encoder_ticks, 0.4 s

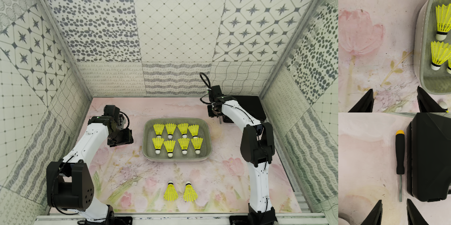R joints 14 129 112 -45 19 7, 544 -231 89, 49 -23 -84, -3 -97 24, 34. L joints -3 90 72 -56 10 -9, 336 257 119, 24 -20 -95, 5 -98 22, 59. Camera -104 49 878, 64 0 -77, -1 -100 0
2204,3515,3323,1531,2268,2129,34,2008,3071,2864,1412,2164,1947,59

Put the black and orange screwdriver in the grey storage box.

2190,3539,3328,1600,2291,2107,34,2008,3059,2857,1416,2155,1952,60
